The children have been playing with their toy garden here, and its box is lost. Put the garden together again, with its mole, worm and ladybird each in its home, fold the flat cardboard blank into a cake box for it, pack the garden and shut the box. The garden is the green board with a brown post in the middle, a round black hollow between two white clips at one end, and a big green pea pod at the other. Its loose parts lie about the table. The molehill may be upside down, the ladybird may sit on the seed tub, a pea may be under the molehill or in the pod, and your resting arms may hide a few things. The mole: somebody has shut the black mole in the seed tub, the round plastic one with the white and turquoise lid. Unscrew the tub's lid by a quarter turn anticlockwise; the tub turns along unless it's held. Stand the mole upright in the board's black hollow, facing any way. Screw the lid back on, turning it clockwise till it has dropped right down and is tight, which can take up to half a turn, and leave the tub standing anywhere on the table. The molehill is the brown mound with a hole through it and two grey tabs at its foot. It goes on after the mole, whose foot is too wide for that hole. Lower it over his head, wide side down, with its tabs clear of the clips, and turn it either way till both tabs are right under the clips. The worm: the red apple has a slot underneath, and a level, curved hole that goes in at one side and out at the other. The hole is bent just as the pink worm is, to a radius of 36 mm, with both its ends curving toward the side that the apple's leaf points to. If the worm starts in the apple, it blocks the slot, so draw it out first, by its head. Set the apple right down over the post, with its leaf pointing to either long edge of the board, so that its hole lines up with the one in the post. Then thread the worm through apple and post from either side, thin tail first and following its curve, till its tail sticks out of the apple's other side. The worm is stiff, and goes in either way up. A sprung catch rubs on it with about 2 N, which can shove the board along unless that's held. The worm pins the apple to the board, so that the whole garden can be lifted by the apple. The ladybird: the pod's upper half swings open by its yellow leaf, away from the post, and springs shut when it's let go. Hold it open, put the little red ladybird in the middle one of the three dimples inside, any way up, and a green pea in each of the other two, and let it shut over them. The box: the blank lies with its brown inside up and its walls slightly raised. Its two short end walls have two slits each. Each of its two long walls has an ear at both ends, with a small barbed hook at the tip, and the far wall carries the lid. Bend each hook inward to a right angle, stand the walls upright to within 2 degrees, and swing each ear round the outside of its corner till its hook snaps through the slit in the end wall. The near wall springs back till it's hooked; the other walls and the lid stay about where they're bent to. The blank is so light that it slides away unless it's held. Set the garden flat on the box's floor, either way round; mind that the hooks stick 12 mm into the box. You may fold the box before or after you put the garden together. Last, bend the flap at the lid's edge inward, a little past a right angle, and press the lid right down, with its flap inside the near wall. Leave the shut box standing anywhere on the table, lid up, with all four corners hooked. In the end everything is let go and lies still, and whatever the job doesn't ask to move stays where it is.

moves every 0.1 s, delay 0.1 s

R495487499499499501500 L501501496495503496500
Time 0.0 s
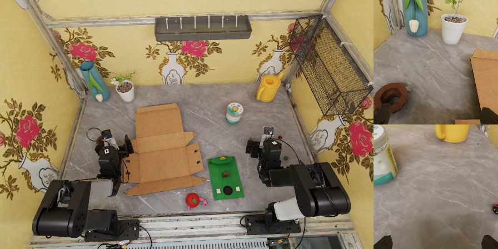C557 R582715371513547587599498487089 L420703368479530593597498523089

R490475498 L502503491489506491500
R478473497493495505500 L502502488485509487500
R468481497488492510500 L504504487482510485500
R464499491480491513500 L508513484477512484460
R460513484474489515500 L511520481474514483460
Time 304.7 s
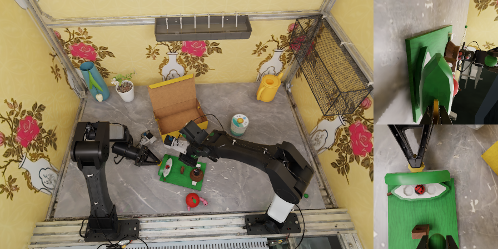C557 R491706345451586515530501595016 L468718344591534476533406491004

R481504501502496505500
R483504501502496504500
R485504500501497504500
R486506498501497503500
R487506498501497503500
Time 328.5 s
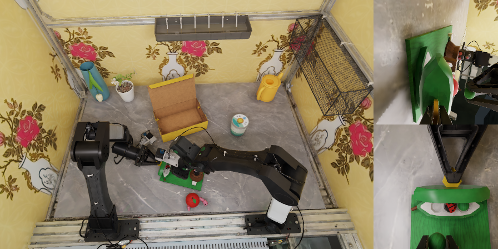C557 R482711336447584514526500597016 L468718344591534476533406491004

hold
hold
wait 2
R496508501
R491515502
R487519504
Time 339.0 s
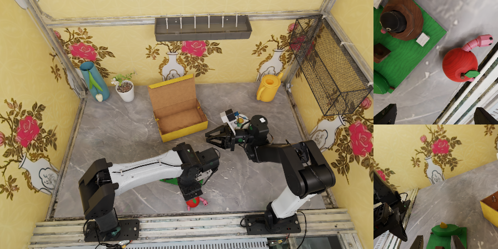C557 R517679353400501496497538592027 L498703312497600501539503408077

L511506486498511497500
L511508488498509497500
L508509488498508498500
L508509488498507499500
L507507489498506499500
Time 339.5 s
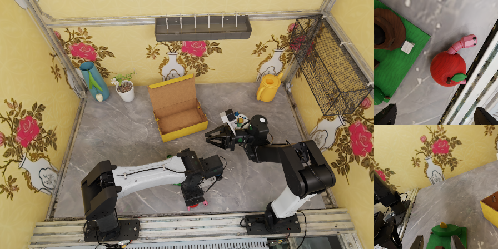C557 R517679353400501496497538592027 L501705309498600502530502405077

L506507490498505499500
L505508491498504498500
L504508491497504499500
L504506492497504499500
L504503492498503498500
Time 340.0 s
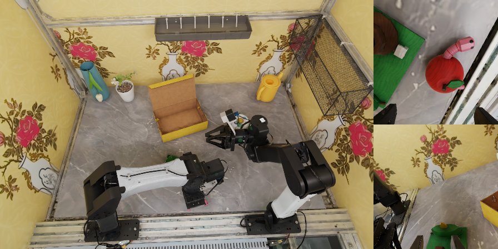C557 R517679353400501496497538592027 L502708308497600502528503404077

L503501492498503498500
L503500492498503498500
L503498493498503498500
L503498493498503498500
L502498493498503498500
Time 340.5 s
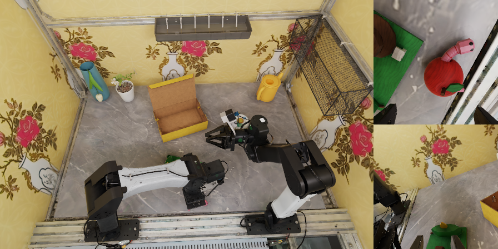C557 R517679353400501496497538592027 L502709308498600502527503404077

L501498495498502499500
L501497496
L501497498
L501497498
L501497499
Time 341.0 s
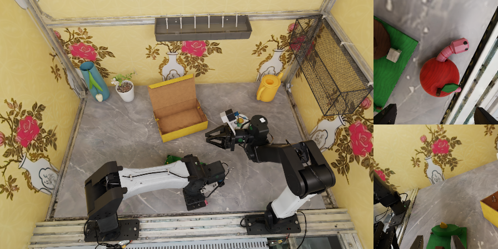C557 R517679353400501496497538592027 L502710306498600501525501403077

L501497500
L500497500
L500497500
L500497500
L500497500
L501497501
L501497501
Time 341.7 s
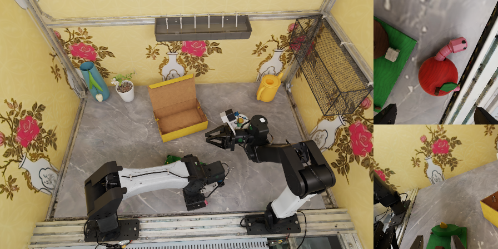C557 R517679353400501496497538592027 L502709306498600500525501403077

L501498501
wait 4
L502511500500499500500
L503522499500497500500
L503522499
L501529498500497501500
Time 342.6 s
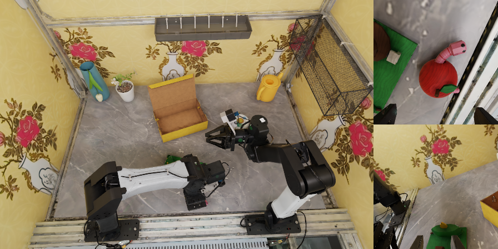C557 R517679353400501496497538592027 L503710306500600501525501403077

L501532498499497501500
L500535498499497502500
L500531498499497503500
L500529499499498502500
L499526498499498502500
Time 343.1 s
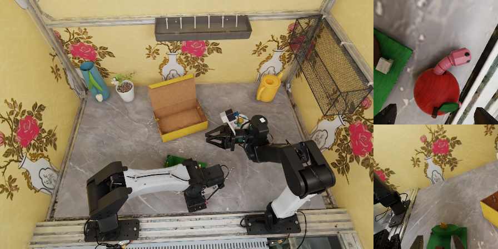C557 R517679353400501496497538592027 L504716306501600501527501404077

L497526498499498503500
L497526498499498503500
L497526498499498503500
L496526498499498503500
L496524498499498503500
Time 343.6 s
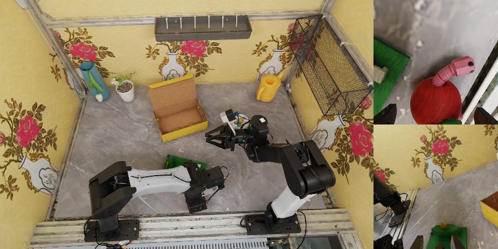C557 R517679353400501496497538592027 L504720306502600502527501404077

L495521498499498504500
L495519498499499504500
L495517498499499504500
L495516498499499504500
L494516497499499504500
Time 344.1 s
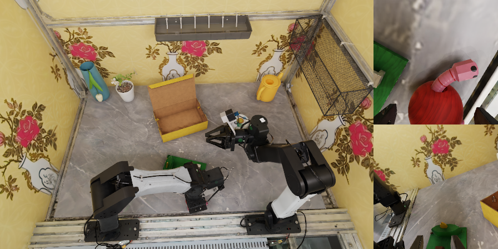C557 R517679353400501496497538592027 L505721306502600501527501404077

L495516498499499504500
L494514498499499503500
L496509499
L499503500
hold
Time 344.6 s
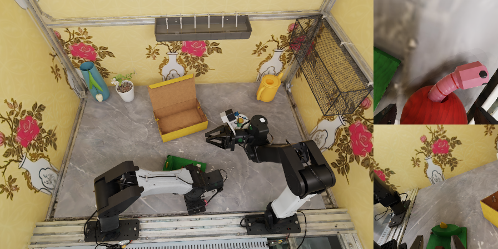C557 R517679353400501496497538592027 L503725305499600500528501404077

hold
hold
hold
L500500500500500500492
L500500500500500500492
L500500500500500500484
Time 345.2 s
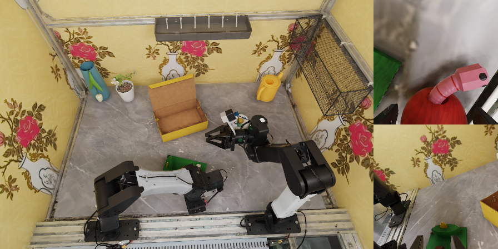C557 R517679353400501496497538592027 L503725306499600501528501404072

L499500500500500500484
L499500500500500500484
L499500500500500500484
L500500500500500500492
L500500500500500500492
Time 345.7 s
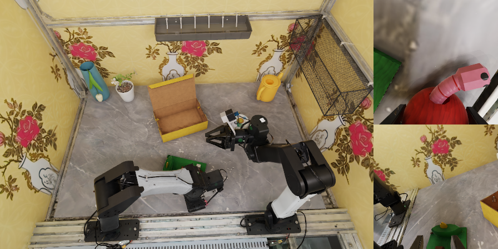C557 R517679353400501496497538592027 L503725306499600501528501404057

L497485501500493500492
L495470502500487500490
L493455503499480499490
L494440506499476497490
L493440510498474492490
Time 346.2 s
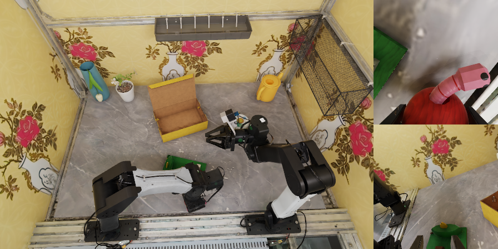C557 R517679353400501496497538592027 L502721305497600500538501408057

L490448512496473490490
L485462512494474488490
L487470512493476487490
L488475511492477485490
L492476512492478483490
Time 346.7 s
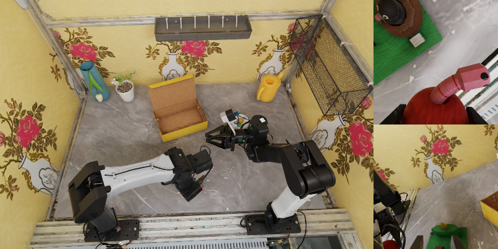C557 R517679353400501496497538592027 L498706311511599497566491425057

L494475512493478481490
L497474513494479479490
L499473514494479479490
L500473515494479478490
L502473516494480477490
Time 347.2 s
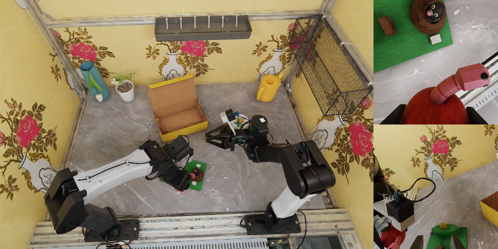C557 R517679353400501496497538592027 L492700316530595494581471449057

L503474516494482476490
L507474517494484474490
L510474518495485473490
L513475518495488471490
L515473518495490469490
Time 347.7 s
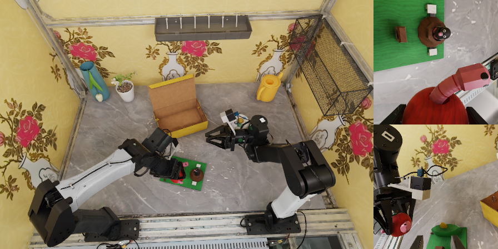C557 R517679353400501496497538592027 L490696322552585497582448475057

L518473519496493467490
L521472520497495466490
L523471520499497465490
L524470521500498464490
L523470521500498464490
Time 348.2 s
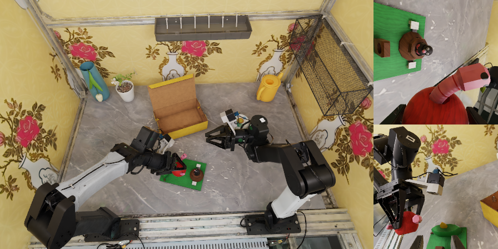C557 R517679353400501496497538592027 L493694328576565498564424492057

L522469522500499464490
L521469522501499464490
L520467522503499466490
L516465518505500471490
L514462517507501474490
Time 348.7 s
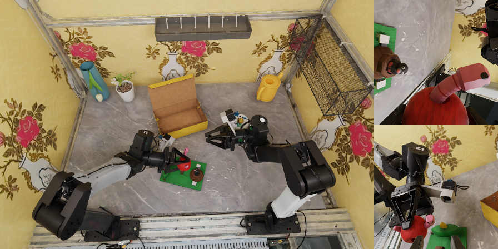C557 R517679353400501496497538592027 L498695334593536501536407505057

L511462515508501476490
L509467513508500478490
L507471511507500479490
L506471511507500480490
L505469511508500481490
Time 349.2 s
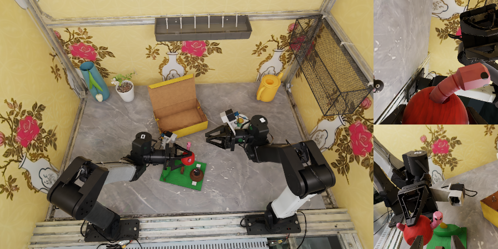C557 R517679353400501496497538592027 L502692339599516503516402509057

L502469507509500485490
L500471504510500488490
L499474501511501491490
L499480501509501494490
L498485501508501495490
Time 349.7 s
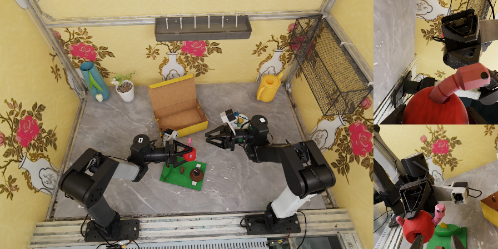C557 R517679353400501496497538592027 L503688341600505504505400508057

L498487501507500496490
L499488501507500496490
L499492501505500498490
L500495501503500499490
L500497501
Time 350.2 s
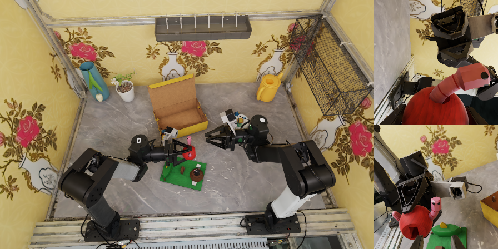C557 R517679353400501496497538592027 L503685341600502504502400503057

L500497501
L500497501
L500497501
L500498500
L500498500
L500498501
L500498501
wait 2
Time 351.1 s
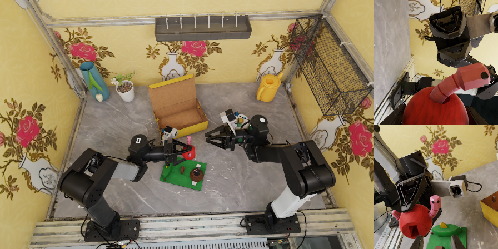C557 R517679353400501496497538592027 L503684341600501504501400502057

hold
hold
hold
hold
hold
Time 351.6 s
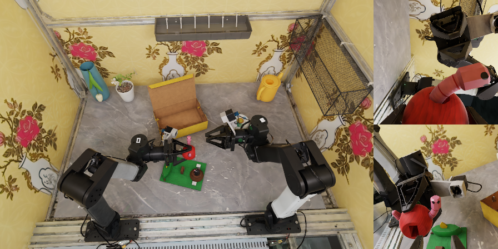C557 R517679353400501496497538592027 L503685341600502504502400502057

R486498500502500500500
R475497500503500501500
R475497501503500501500
R475496505503501501500
R478497509503503501500
R478498509503503501500
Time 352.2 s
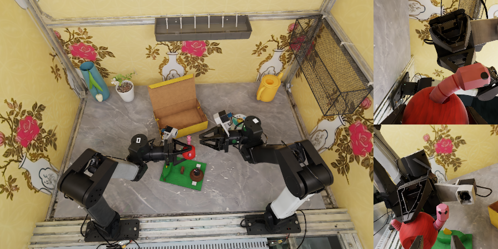C557 R510678352400501494495537593027 L503684341600502504502400502057

R481499507502503501500
R484500508502503501500
R486500508502503501500
R487499508
R487498507
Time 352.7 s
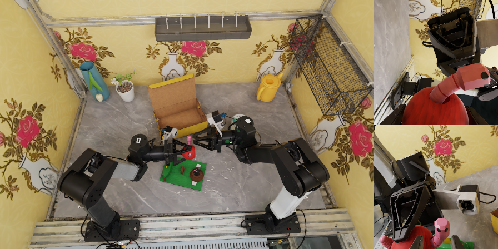C557 R504678352400500496496537593027 L503684341600502504502400502057

R487498506
R487499506
R490500506
R493500506
R495500506
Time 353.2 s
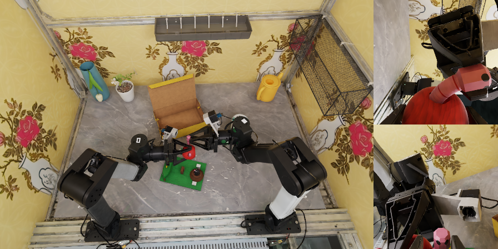C557 R501677352400500496497536593027 L503684341600502504502400502057

R495500505
R495500505
R495501505
R496500504
R498500502
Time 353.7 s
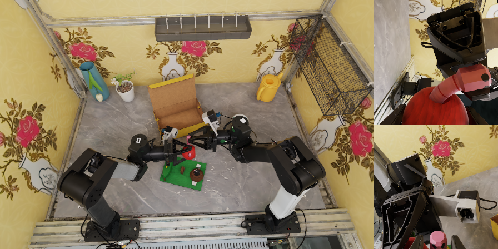C557 R500678353400500497497536593027 L503684341600502504502400502057

hold
hold
hold
hold
hold
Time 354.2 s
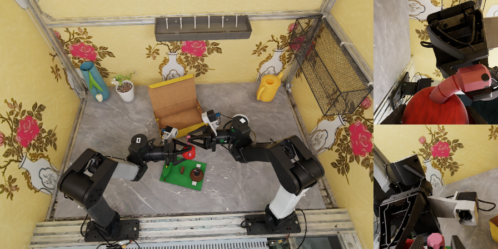C557 R500678353400500497497535594027 L503684341600502504502400502057

hold
R498500499499499500494
R496500499499499500494
R497499499499500500476
R499500499499500500479
R500500500499500500486
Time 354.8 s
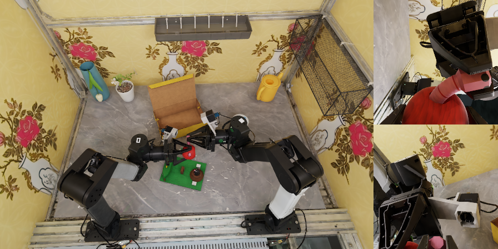C557 R499678353400500497497534594015 L503684341600502504501400502057

R500500499499500500486
R500500499499500500486
R500498500507500500490
R500495500515500500490
R500493500522500500490
R501491500526500500490
R501491499528500500490 L501499498
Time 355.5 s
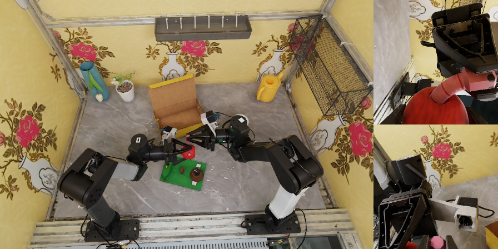C557 R499677354400499497497523597015 L502685341600502505502400503057

R501490498529500500490 L501499498
R501490497529500500490 L501499498
R501490496529500499490 L501499498
R501490496529500499490 L501499498
R501490495529500499490
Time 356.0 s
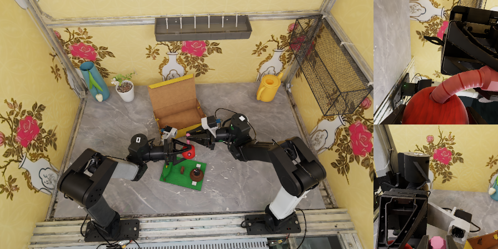C557 R499674353400499496497490599015 L502685342600502505502400503057

R502491495529500500490
R502491494529500500490
R502492494529500500490
R502492493529500500490
R502493493529501500490
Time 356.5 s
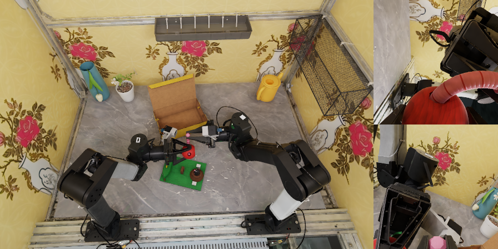C557 R499671352400499496496457590015 L502685342600502505502400502057

R502493493528501499490
R502494493528501499490
R502495493528502499490
R502496493528502500490
R502497493528502500490
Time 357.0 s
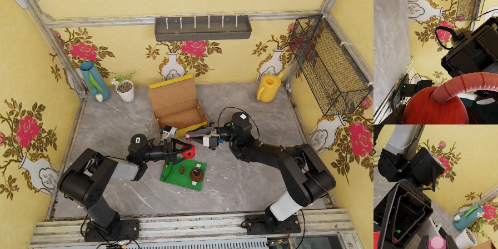C557 R498668349400500494496429570015 L502684342600501505501400501057

R503497492529502500490 L500502499
R503497492529502500490 L500502498
R503498492529502500490 L500502498
R503499492529503500490 L500502499
R503499492529503500490 L500502499
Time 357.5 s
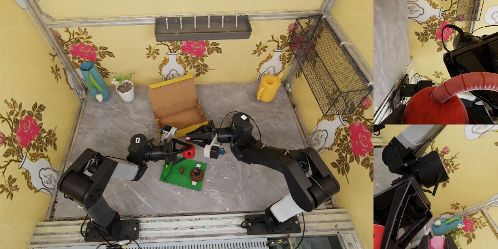C557 R499667347400500494497409542015 L502684342600501505501400501057

R502500491528503500490
R503502491527502500490
R503503490527501500490 L500502502
R503504489527501499490 L499502502
R503504488527501499490 L499501503
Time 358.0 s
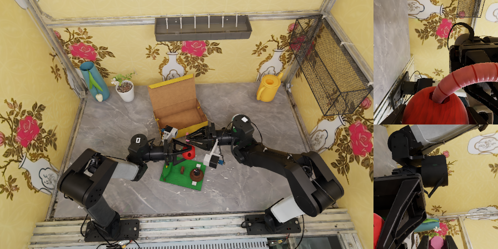C557 R498666344400500495500400508015 L503684341600501503501400502057

R503504488527501499490 L499501503
R503506488526501499490 L499500503
R503507491518501499490 L499500502
R503506494510500499490
R503505496505500499490
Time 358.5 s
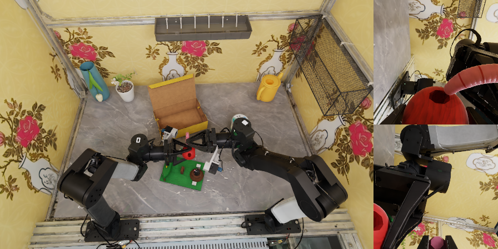C557 R498666342400500496501403478015 L503684341600502503502400502057

R503504496
R504504496
R504504496
R503503496
R502501497
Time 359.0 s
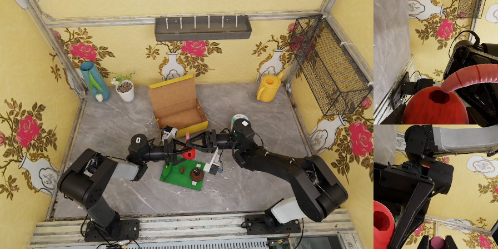C557 R499667341400501496501403474015 L503684341600502504501400502057

R502500499
hold
hold
hold
hold
